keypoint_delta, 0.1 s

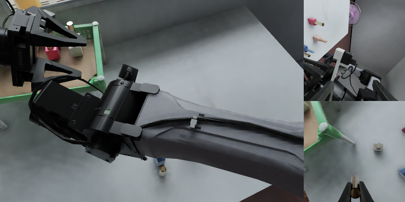R -77 463 215, -13 84 52, 93 28 -22, 14. L -116 308 256, 94 32 9, 29 -92 26, 63. Camera 627, 3 87 50, 100 -3 0

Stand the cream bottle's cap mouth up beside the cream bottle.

R488554532550523474526506481 L502526552504509455486518507
